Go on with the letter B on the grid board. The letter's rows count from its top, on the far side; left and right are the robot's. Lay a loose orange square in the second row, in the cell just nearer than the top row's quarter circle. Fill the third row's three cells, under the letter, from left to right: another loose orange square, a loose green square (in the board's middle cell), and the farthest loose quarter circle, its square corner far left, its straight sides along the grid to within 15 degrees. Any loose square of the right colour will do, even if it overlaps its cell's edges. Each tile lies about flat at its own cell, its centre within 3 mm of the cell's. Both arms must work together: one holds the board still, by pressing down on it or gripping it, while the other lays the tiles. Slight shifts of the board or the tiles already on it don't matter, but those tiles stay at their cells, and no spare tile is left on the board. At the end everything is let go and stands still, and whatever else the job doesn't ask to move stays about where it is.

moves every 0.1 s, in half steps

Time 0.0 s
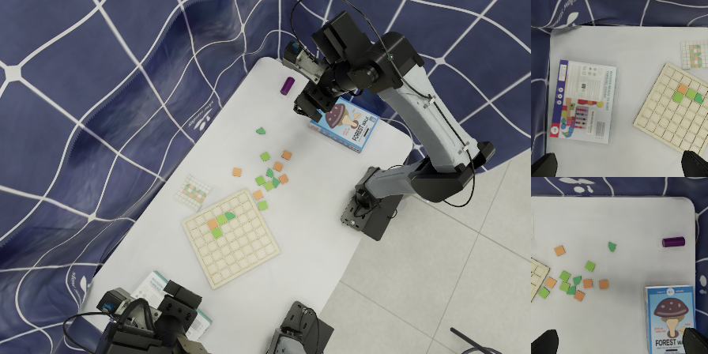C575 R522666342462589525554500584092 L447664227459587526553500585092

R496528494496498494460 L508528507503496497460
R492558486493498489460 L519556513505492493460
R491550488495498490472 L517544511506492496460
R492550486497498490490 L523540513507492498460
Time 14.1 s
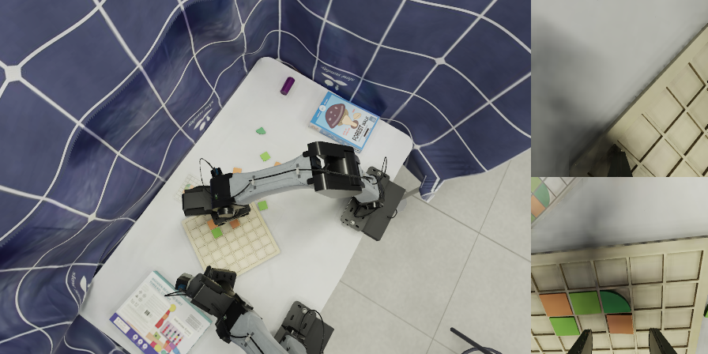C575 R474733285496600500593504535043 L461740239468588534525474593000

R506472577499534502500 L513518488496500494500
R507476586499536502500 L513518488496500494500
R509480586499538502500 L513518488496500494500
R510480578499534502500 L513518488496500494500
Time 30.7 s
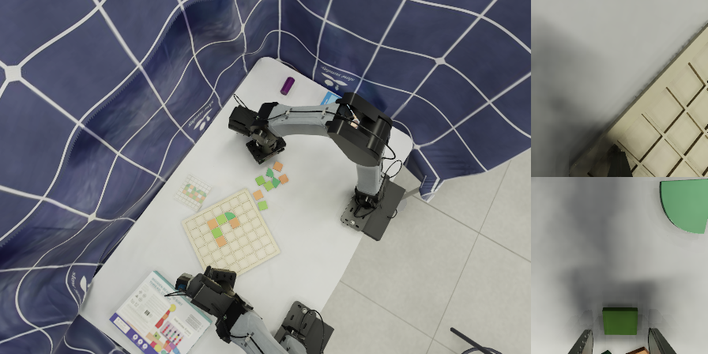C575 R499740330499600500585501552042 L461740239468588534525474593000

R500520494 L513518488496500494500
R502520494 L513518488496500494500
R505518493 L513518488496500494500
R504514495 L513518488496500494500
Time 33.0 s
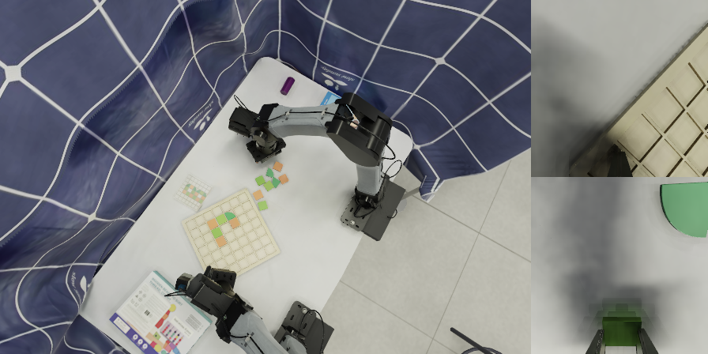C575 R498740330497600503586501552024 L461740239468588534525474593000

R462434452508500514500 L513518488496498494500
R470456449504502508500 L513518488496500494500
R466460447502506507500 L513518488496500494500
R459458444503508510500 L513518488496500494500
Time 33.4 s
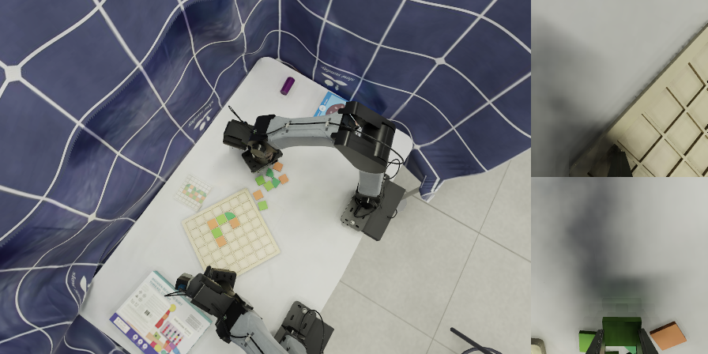C575 R495737321497600504585501553024 L461740239468588534525474593000

R452456433501506509500 L513518488496500494500
R452460427502508507500 L513518488496500494500
R452466427500510506500 L513518488496500494500
R455474426501510504500 L513518488496500494500
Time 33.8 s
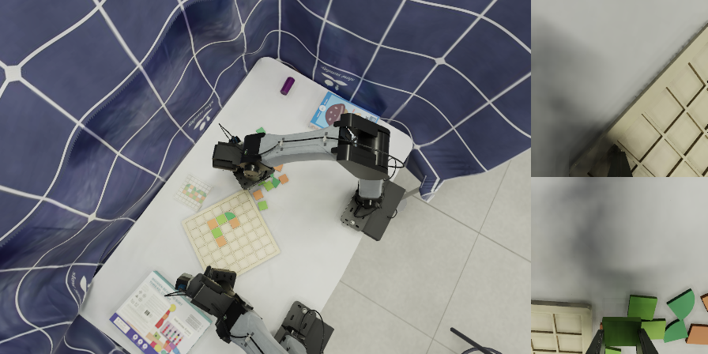C575 R489734307496600504585502553024 L461740239468588534525474593000

R459480425499510502500 L513518488496500494500
R459480425499510502500 L513518488496500494500
R457480425499510504500 L513518488496500494500
R457482425499510504500 L513518488496500494500
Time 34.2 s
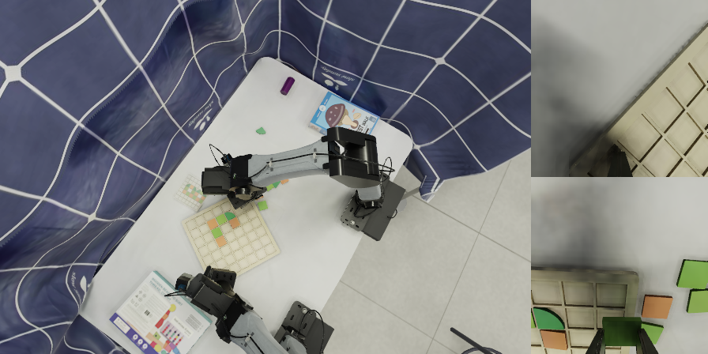C575 R485733296497600503585501552024 L461740239468588534525474593000

R459484421499508502500 L513518488496500494500
R459484421497508501500 L513518488496500494500
R459488421497508501500 L513518488496500494500
R459490421497508503500 L513518488496500494500
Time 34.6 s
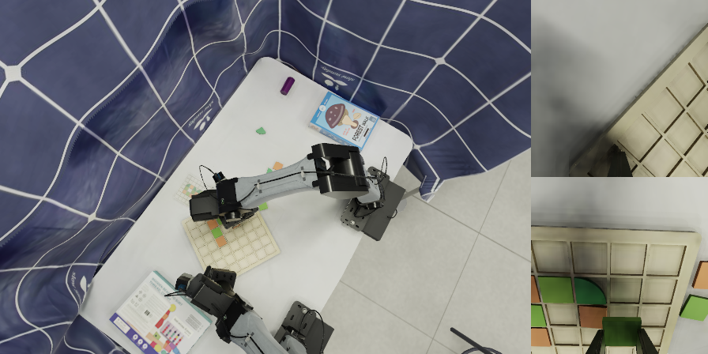C575 R479734283500600503586499551024 L461740239468588534525474593000

R462490424497508503500 L513518488496500494500
R471488445497508503500 L513518488496500494500
R476490455495508502500 L513518488496500494500
R478492460496508501500 L513518488496500494500
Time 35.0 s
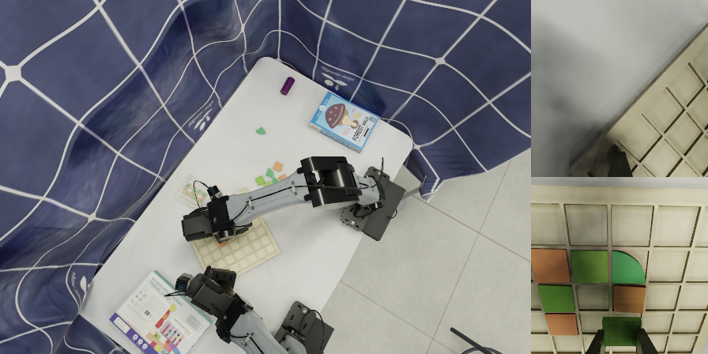C575 R475736273500600503587498549024 L461740239468588534525474593000

R477496458496506501500 L513518488496500494500
R481496459493504502500 L513518488496500494500
R483492464493502502500 L513518488496500494500
R486488474495502502500 L513518488496500494500
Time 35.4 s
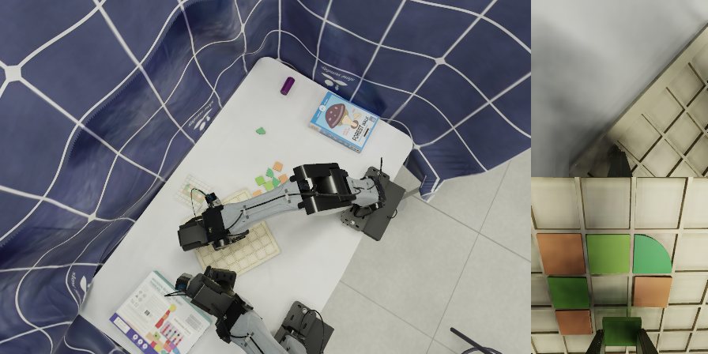C575 R473738268501600503588498548024 L461740239468588534525474593000

R488490481 L513518488496500494500
R491496484 L513518488496500494500
R490500488 L513518488496500494500
R493504489 L513518488496500494500
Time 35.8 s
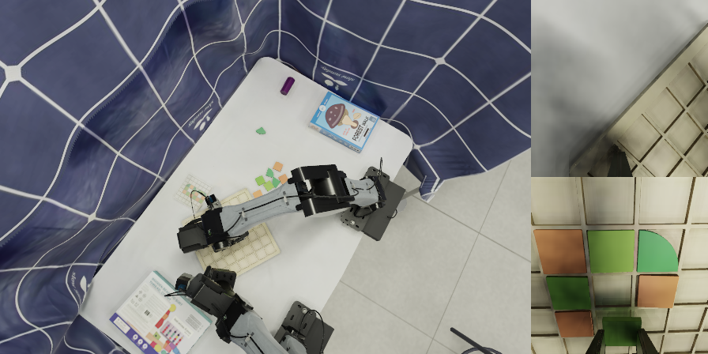C575 R474739268502600503588497547024 L461740239468588534525474593000

R493502489 L513518488496500494500
R495498490 L513518488496500494500
R497498490 L513518488496500494500
R499498491 L513518488496500494500
R499498491 L513518488496500494500
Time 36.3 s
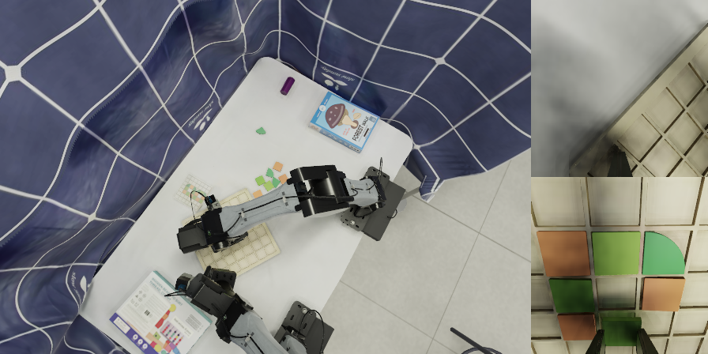C575 R473739267501600503588497547024 L461740239468588534525474593000

R499496491 L513518488496500494500
R498496493 L513518488496500494500
R498496495 L513518488496500494500
R497496497 L513518488496500494500
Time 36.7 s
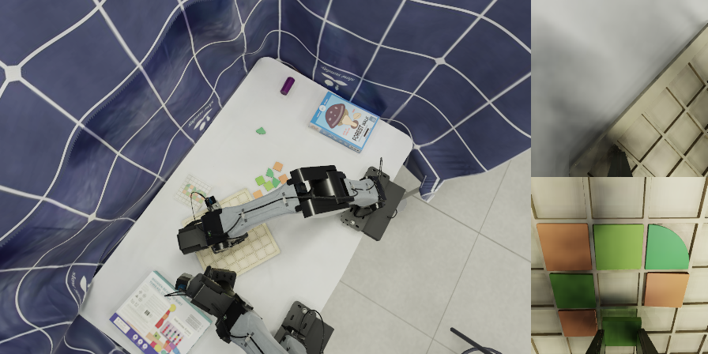C575 R473739266502600502588498547024 L461740239468588534525474593000

R496496499 L513518488496500494500
R496496499 L513518488496498494500
R496496499 L513518488496500494500
R496496499 L513518488496500494500
R496496499 L513518488496500494500
R496496501 L513518488496500494500
R496496501 L513518488496500494500
L513518488496500494500
L513518488496500494500
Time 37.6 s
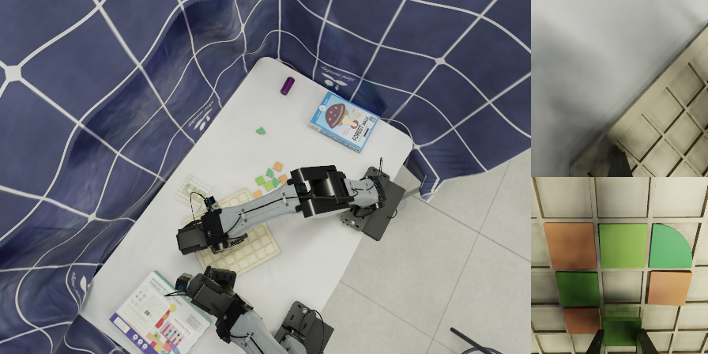C575 R473739266501600501588499547024 L461740239468588534525474593000

L513518488496498494500
L513518488496500494500
R502500501500500500515 L513518488496500494500
R502500501500500500515 L513518488496500494500
R502500501500500500509 L513518488496500494500
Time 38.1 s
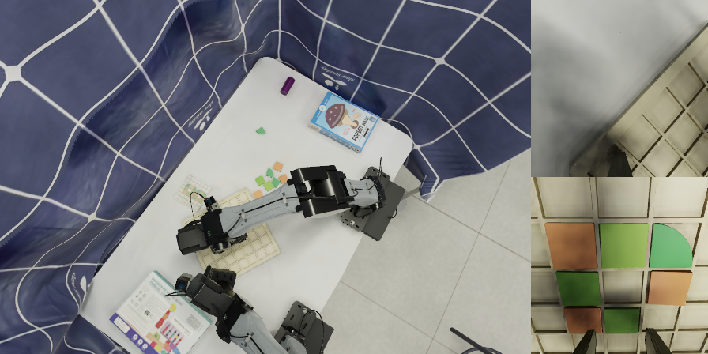C575 R472739266501600501588499547038 L461740239468588534525474593000

L513518488496500494500
L513518488496500494500
L513518488496500494500
R498488499499500504500 L513518488496500494500
R494474500497500508500 L513518488496500494500
R490452498495500513500 L513518488496500494500
R486430497493500519500 L513518488496500494500
R493428525494498517505 L513518488496500494500
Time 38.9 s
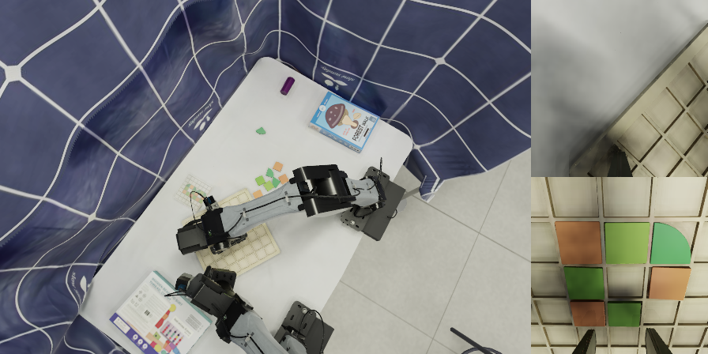C575 R472736266498600500588502547039 L461740239468588534525474593000

R503438556495498513505 L513518488496500494500
R512460562497498508500 L513518488496500494500
R519480577499496502500 L513518488496500494500
R525484577499494502500 L513518488496498494500
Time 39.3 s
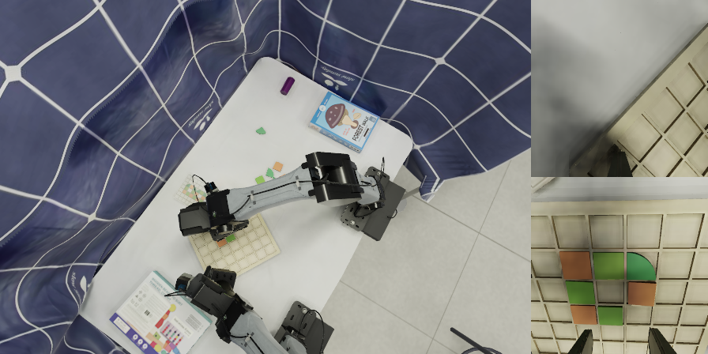C575 R473731275496600499589504546042 L461740239468588534525474593000

R527482582499492502500 L513518488496500494500
R526478586501492504500 L513518488496500494500
R524478585501490504500 L513518488496500494500
R527482584499490502500 L513518488496500494500
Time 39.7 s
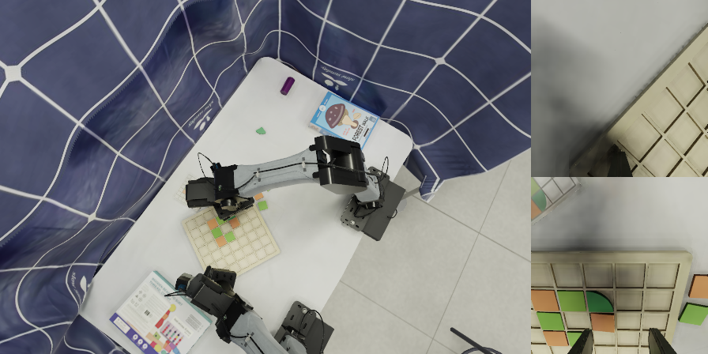C575 R476731289497600499588503547042 L461740239468588534525474593000

R527486584499490502500 L513518488496500494500
R530488586499490502500 L513518488496500494500
R530486581499490502500 L513518488496500494500
R527486582501490504500 L513518488496500494500
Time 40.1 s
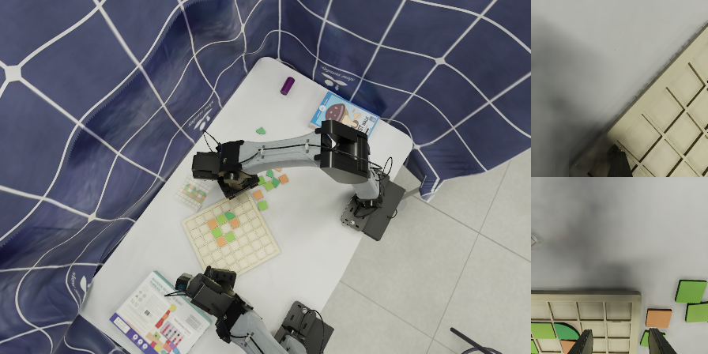C575 R480731301498600499588502547042 L461740239468588534525474593000

R529488583501488504500 L513518488496500494500
R530490581501488503500 L513518488496500494500
R530490581501488503500 L513518488496500494500
R530492581501488503500 L513518488496500494500
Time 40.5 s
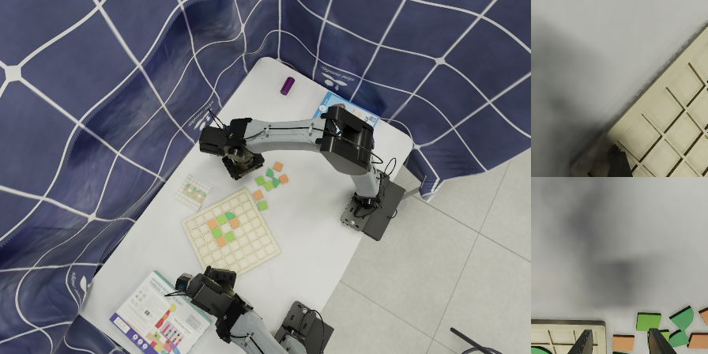C575 R484731317499600499587502549042 L461740239468588534525474593000

R532494582500490500500 L513518488496500494500
R532496582500490500500 L513518488496500494500
R532498582500490500500 L513518488496500494500
R529502579500488500500 L513518488496500494500
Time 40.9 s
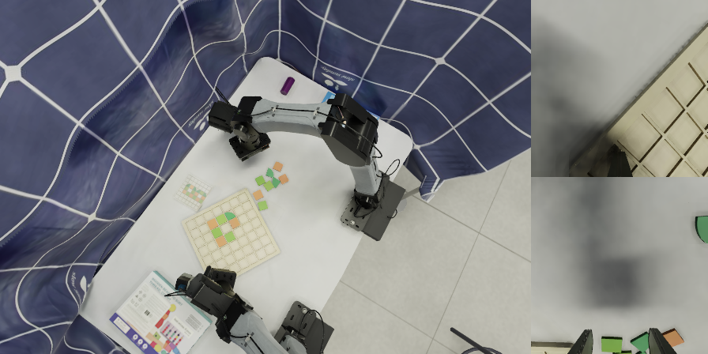C575 R488731331499600499587502550042 L461740239468588534525474593000

R528506581501488498500 L513518488496500494500
R524512581501488498500 L513518488496500494500
R521514578501490498500 L513518488496498494500
R515510557501490498500 L513518488496500494500
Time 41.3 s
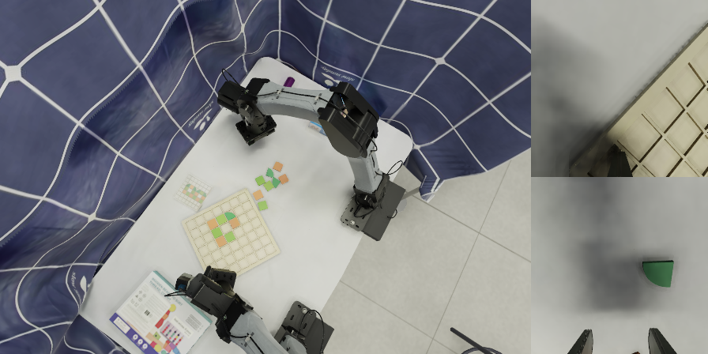C575 R492733342499600499586501551042 L461740239468588534525474593000

R512510549501490498500 L513518488496500494500
R510510544503490499500 L513518488496500494500
R511512545503492497500 L513518488496500494500
R513512541503494497500 L513518488496500494500
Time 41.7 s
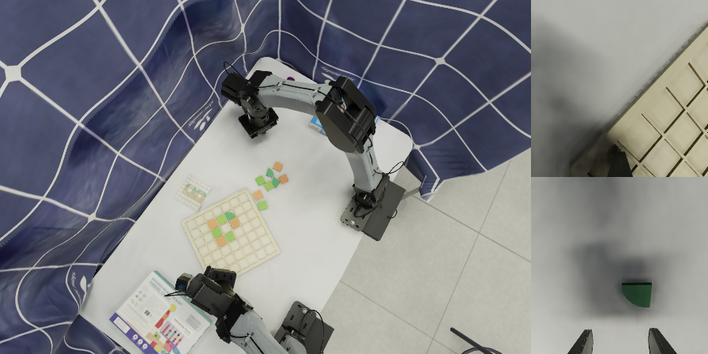C575 R494735348500600499584501554042 L461740239468588534525474593000

R508508537 L513518488496500494500
R506506530 L513518488496500494500
R504508525 L513518488496500494500
R502512518 L513518488496500494500
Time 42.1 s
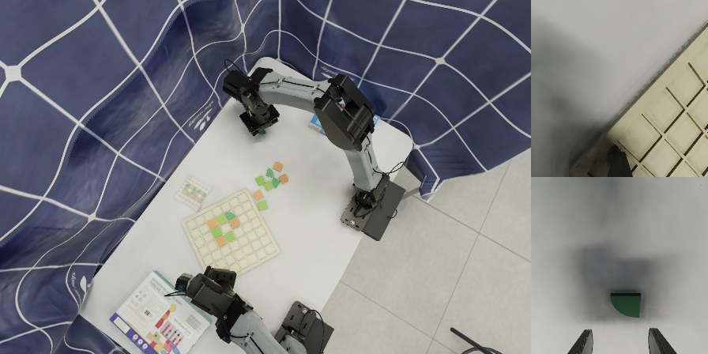C575 R494736350501600499584500555042 L461740239468588534525474593000

R500518517 L513518488496500494500
R503522514 L513518488496500494500
R507520511 L513518488496500494500
R512516509 L513518488496500494500
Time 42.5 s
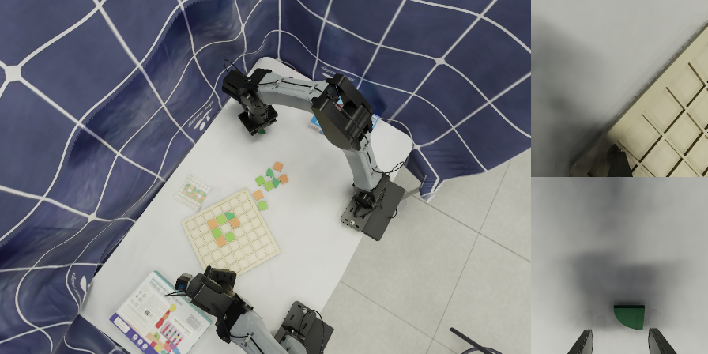C575 R493738352499600500584501555042 L461740239468588534525474593000

R512514507 L513518488496500494500
R514512507 L513518488496500494500
R514512507 L513518488496500494500
R514512507 L513518488496500494500
R513512505 L513518488496500494500
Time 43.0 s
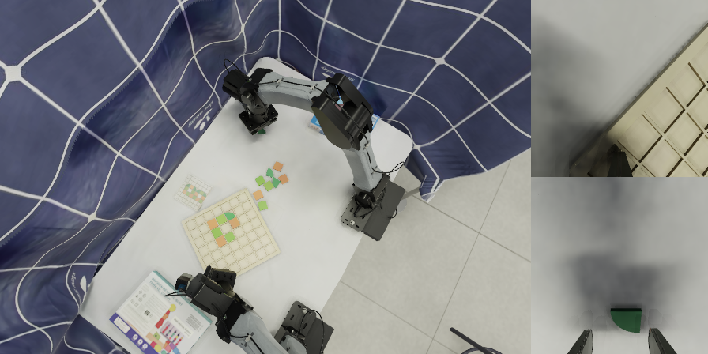C575 R493738353499600500583500555042 L461740239468588534525474593000

R510510502 L513518488496500494500
R507508498 L513518488496500494500
R505504498 L513518488496500494500
L513518488496500494500
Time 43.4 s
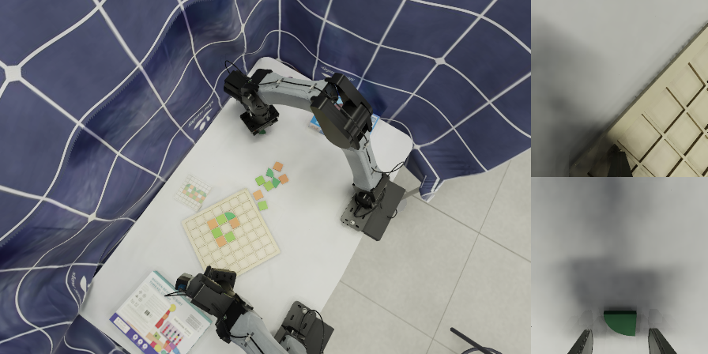C575 R495739352501600500583499556042 L461740239468588534525474593000

L513518488496500494500
L513518488496500494500
L513518488496500494500
R497504501 L513518488496500494500
R497510501500502500500 L513518488496500494500
R497514501 L513518488496500494500
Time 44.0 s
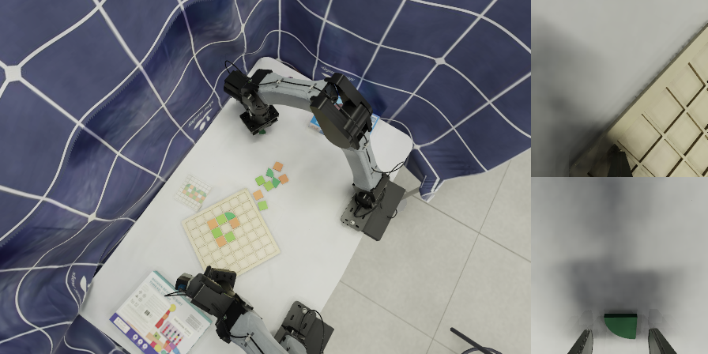C575 R494740353500600501583499556042 L461740239468588534525474593000

R501518498 L513518488496500494500
R503520499 L513518488496500494500
R503514499 L513518488496500494500
R503508499 L513518488496500494500
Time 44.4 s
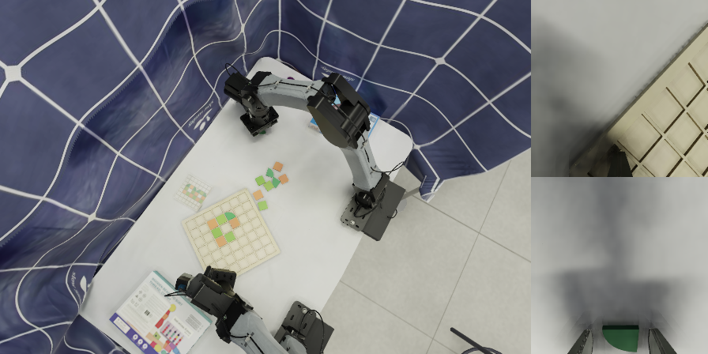C575 R494742353501600500583499555042 L461740239468588534525474593000

R501504498 L513518488496500494500
L513518488496500494500
L513518488496500494500
L513518488496500494500
L513518488496500494500
L513518488496500494500
L513518488496500494500
R500502500500502500476 L513518488496498494500
R501504498498502499475 L513518488496500494500
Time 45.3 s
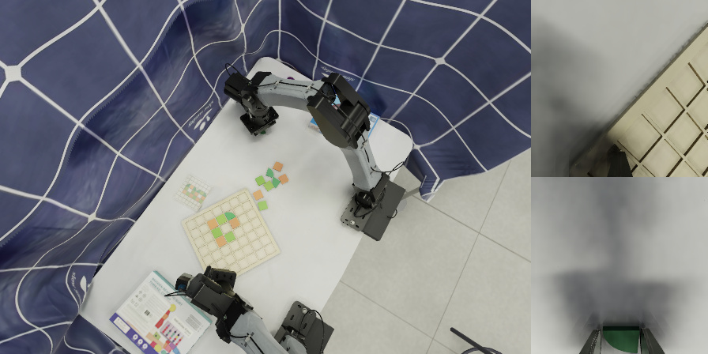C575 R494743353500600500583499555027 L461740239468588534525474593000

R501502498498502499488 L513518488496500494500
R501502498498502499495 L513518488496500494500
R501502498498502499495 L513518488496500494500
R501502498498502499495 L513518488496500494500
R497490501501502503505 L513518488496500494500
R494476504504502506500 L513518488496500494500
R491454507509502512500 L513518488496500494500
R485430512513502516500 L513518488496500494500
R480428486512488515500 L513518488496500494500
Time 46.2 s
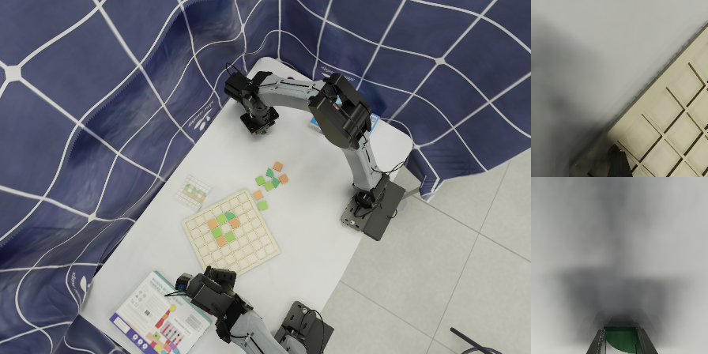C575 R494741353499600502583500555023 L461740239468588534525474593000

R473432458510472512500 L513518488496500494500
R474446431507460509500 L513518488496500494500
R473458409504452506500 L513518488496500494500
R479462430504462506500 L513518488496500494500
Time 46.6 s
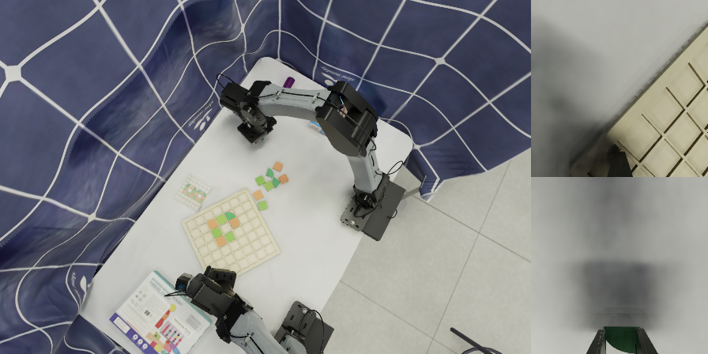C575 R492737343498600503573500569023 L461740239468588534525474593000

R477460434504462506500 L513518488496500494500
R477460428504460506500 L513518488496500494500
R481462436504464508500 L513518488496498494500
R481462429502462507500 L513518488496500494500
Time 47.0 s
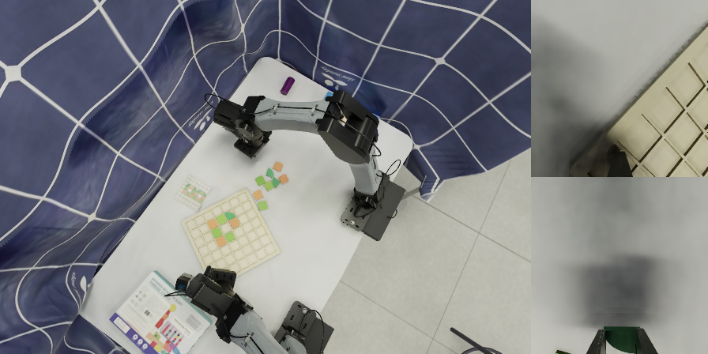C575 R489736333498600503559499581023 L461740239468588534525474593000

R481462425502460505500 L513518488496500494500
R482464434502466505500 L513518488496500494500
R482464427502462507500 L513518488496500494500
R485464424501460504500 L513518488496500494500
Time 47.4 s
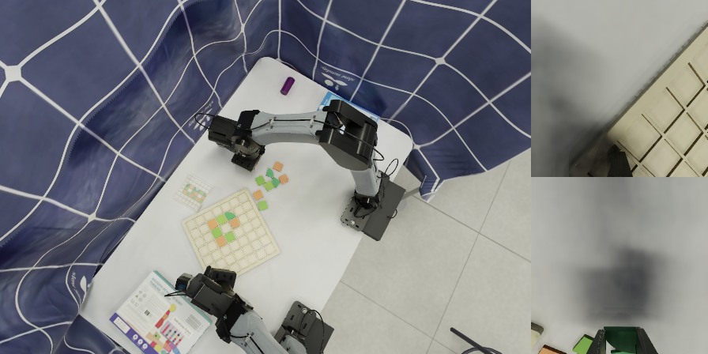C575 R487736324497600502546499589023 L461740239468588534525474593000

R486464433501466504500 L513518488496500494500
R484466428500462506500 L513518488496500494500
R481466425500460506500 L513518488496500494500
R484466432500466506500 L513518488496500494500
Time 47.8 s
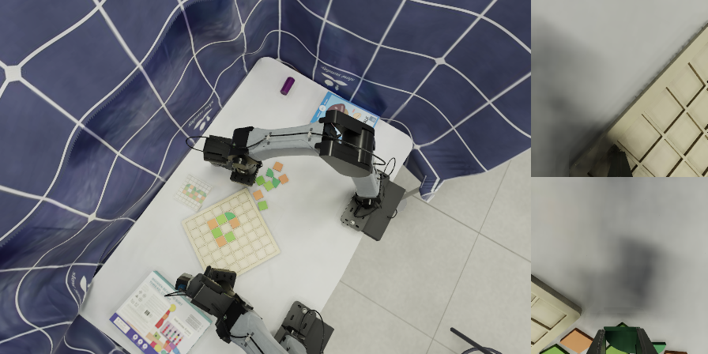C575 R485736311499600502526499597023 L461740239468588534525474593000

R482466427500464506500 L513518488496500494500
R479466422500460506500 L513518488496500494500
R478466432499466508500 L513518488496500494500
R473468428499462508500 L513518488496500494500
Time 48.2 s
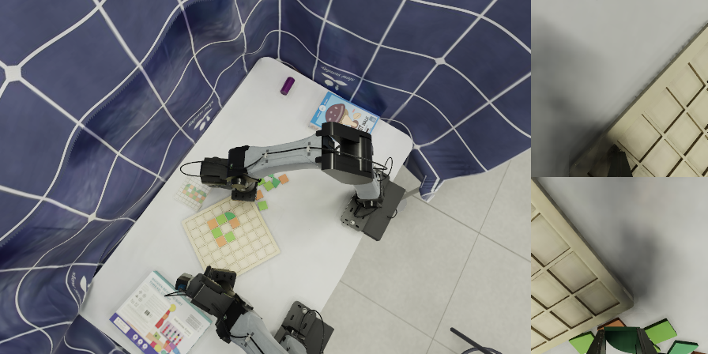C575 R485736300501600502509498600023 L461740239468588534525474593000

R468468424499462508500 L513518488496500494500
R470470431497466508500 L513518488496500494500
R470478425498462506500 L513518488496500494500
R474488420497460501500 L513518488496500494500
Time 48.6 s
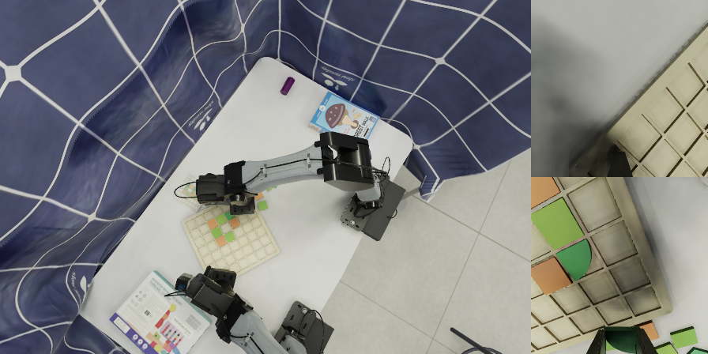C575 R482734290499600501491498600023 L461740239468588534525474593000

R475488429497466503500 L513518488496500494500
R476488425497464503500 L513518488496500494500
R475488429497466503500 L513518488496500494500
R474488426497464503500 L513518488496500494500
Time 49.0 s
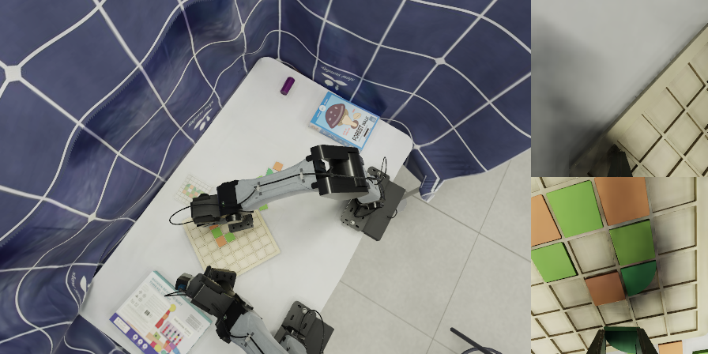C575 R480735281500600502476499597023 L461740239468588534525474593000

R479492435497464503500 L513518488496500494500
R482492444497468503500 L513518488496500494500
R481492453497470503500 L513518488496500494500
R482490457495474502500 L513518488496498494500
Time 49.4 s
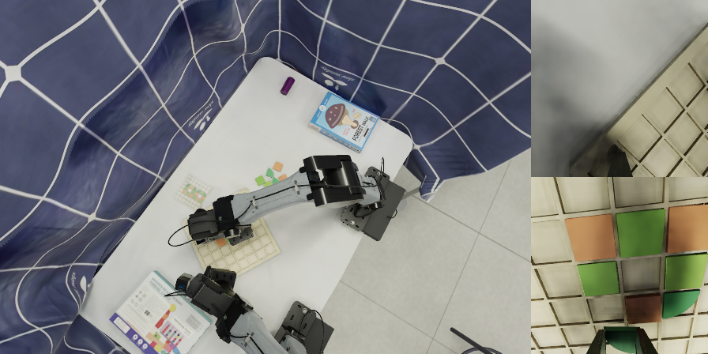C575 R479737273501600502460499592023 L461740239468588534525474593000

R483488464495478502500 L513518488496500494500
R487492472495484502500 L513518488496500494500
R487494476496490505500 L513518488496500494500
R489498479496492505500 L513518488496500494500
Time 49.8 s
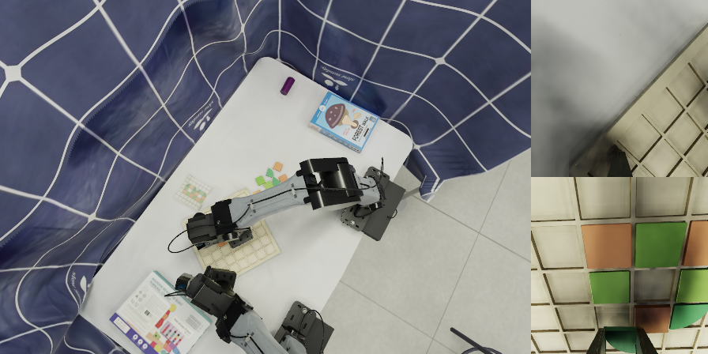C575 R478739272502600502456499590023 L461740239468588534525474593000

R490502479495494502500 L513518488496500494500
R492504480495494502500 L513518488496500494500
R496502482496494501500 L513518488496500494500
R496496482497494501500 L513518488496500494500
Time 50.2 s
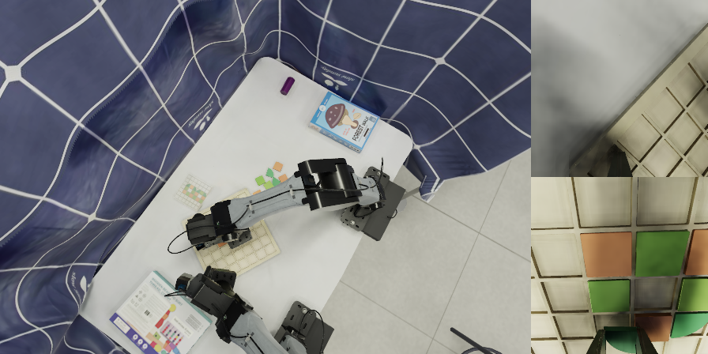C575 R478740272501600502455499589023 L461740239468588534525474593000

R498494482497494501500 L513518488496500494500
R498494482496494501500 L513518488496500494500
R498494482495494502500 L513518488496500494500
R497494484 L513518488496500494500
R496494488 L513518488496500494500
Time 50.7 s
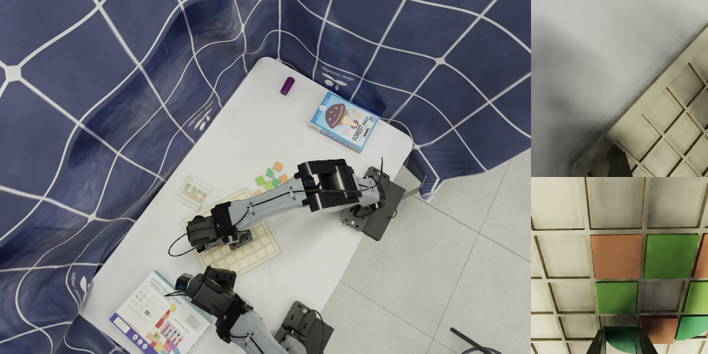C575 R478740270501600502453499588023 L461740239468588534525474593000

R495494492 L513518488496500494500
R496494494 L513518488496498494500
R495494496 L513518488496500494500
R494494498 L513518488496500494500
